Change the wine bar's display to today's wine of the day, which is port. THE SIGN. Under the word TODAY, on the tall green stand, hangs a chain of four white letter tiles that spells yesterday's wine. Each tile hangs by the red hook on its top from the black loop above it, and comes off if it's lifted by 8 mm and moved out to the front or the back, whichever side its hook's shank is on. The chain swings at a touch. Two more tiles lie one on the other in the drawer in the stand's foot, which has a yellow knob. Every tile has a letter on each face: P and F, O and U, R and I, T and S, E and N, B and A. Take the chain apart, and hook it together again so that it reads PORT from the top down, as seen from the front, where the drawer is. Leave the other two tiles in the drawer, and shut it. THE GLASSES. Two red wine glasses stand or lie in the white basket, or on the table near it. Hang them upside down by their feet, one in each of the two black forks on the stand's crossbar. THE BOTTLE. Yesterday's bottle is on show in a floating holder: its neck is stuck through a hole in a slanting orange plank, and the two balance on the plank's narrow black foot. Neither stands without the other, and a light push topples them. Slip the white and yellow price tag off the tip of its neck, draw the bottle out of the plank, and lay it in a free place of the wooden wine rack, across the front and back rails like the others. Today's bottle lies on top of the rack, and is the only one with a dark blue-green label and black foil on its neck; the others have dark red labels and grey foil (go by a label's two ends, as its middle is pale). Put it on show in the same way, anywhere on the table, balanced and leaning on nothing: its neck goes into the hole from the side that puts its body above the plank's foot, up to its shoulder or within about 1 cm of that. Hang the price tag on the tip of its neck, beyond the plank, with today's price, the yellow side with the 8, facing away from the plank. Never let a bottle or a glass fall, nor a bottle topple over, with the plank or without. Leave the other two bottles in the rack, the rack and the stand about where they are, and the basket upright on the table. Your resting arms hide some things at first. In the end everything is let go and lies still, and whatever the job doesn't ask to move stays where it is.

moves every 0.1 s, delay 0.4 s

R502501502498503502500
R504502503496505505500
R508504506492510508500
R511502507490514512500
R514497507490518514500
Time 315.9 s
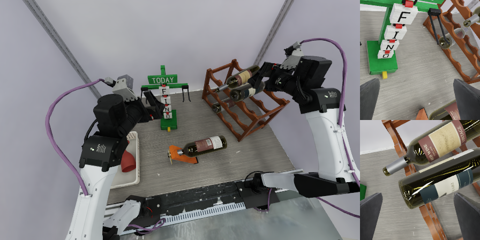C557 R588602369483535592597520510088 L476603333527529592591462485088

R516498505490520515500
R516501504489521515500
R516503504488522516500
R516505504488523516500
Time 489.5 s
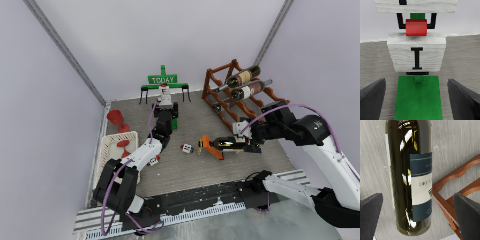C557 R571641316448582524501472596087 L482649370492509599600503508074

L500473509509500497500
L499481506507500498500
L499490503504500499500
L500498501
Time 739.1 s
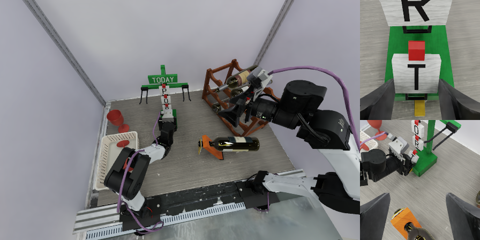C557 R541594326426527562564499577069 L482678364493526596600504506050

L501498500
L500498500500500500504
hold
L499499500
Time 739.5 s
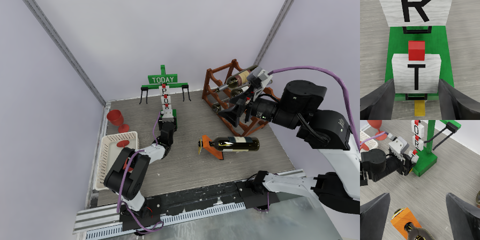C557 R541594326426527562564499577069 L482678364493526596600504506050

L500499500500500500490
hold
L500499500500500500504
hold
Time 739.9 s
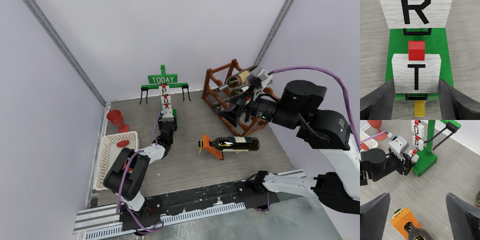C557 R541594326426527562564499577069 L482678364493526596600504506050

hold
L500499500500500500490
hold
L500499500500500500504
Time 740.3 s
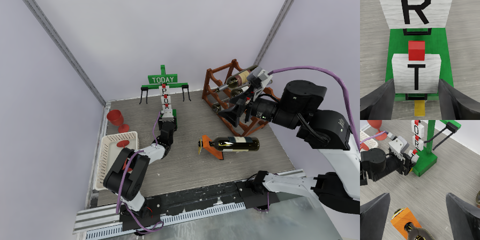C557 R541594326426527562564499577069 L482678364493526596600504506050

hold
L500499500500500500490
hold
L500499500500500500504
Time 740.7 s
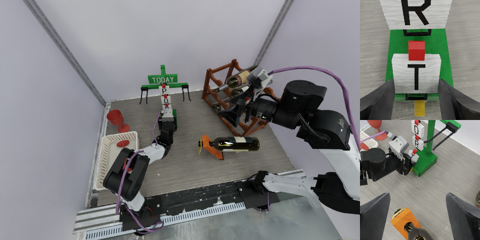C557 R541594326426527562564499577069 L482677364493526596600504506050

hold
L500499500500500500490
hold
L500498500500500500504
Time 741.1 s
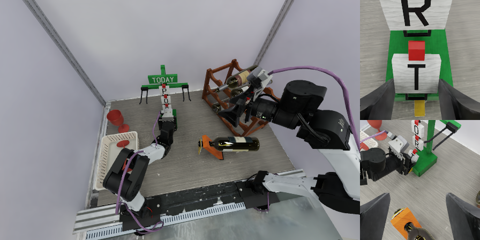C557 R541594326426527562564499577069 L482677364493526596600504506050

hold
hold
L500499500500500500490
L500499500
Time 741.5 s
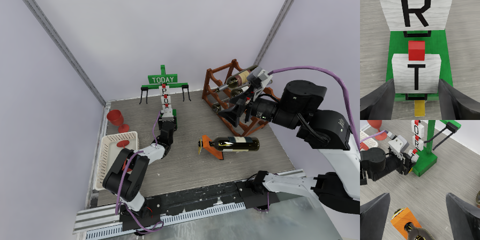C557 R541594326426527562564499577069 L482677364493526596600504506050

L500499500500500500504
hold
hold
L500498500500500500490
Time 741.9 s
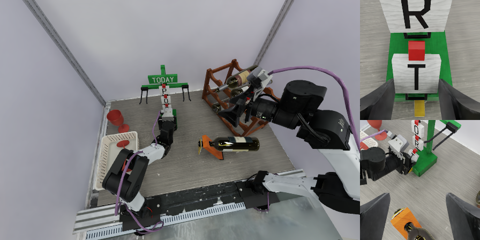C557 R541594326426527562564499577069 L482676364493526596600504506050

hold
L500499500500500500504
hold
L500501500500500500490
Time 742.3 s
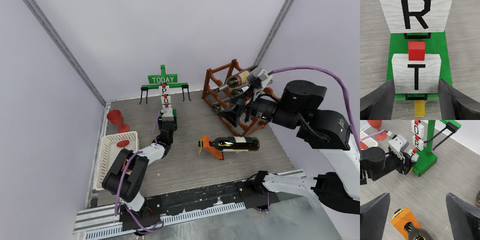C557 R541594326426527562564499577069 L482676364493526596600504506050

hold
L500501497500500500504
L500501494
L500501492
